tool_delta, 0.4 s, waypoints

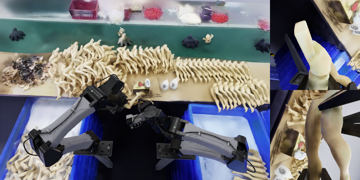R 35 739 378, -41 40 82, -35 -90 26, 20. L -48 743 370, 41 87 27, 59 -48 64, 24. Camera 951, 1 85 52, 100 -1 0

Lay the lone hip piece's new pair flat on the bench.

R499500498499498497480 L501501499501501499476
